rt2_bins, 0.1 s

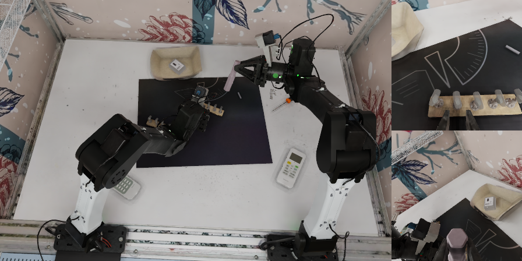R 500 -103 190, 22 96 -15, 84 -26 -47, 19. L 440 6 31, 80 -32 -51, -37 -93 -1, 17. Camera -41 17 891, 42 0 -91, 5 -100 2

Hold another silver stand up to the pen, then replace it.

0 128 128 128 128 128 128 237 128 128 128 128 128 128 205
